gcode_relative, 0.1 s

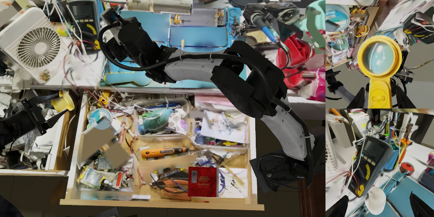R 524 58 109, 86 39 -33, 42 -91 1, 88. L 355 256 121, 38 -82 -43, 87 15 48, 44. Camera -1 2 863, 31 -1 -95, -32 -94 -9

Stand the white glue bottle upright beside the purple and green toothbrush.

T1 G91 G1 X-2.4 Y-0.2 Z-4.7 A-0.2 B0.5 C0.2 S87.8
T2 G91 G1 X0.0 Y0.0 Z0.0 A0.0 B0.0 C0.0 S0.0
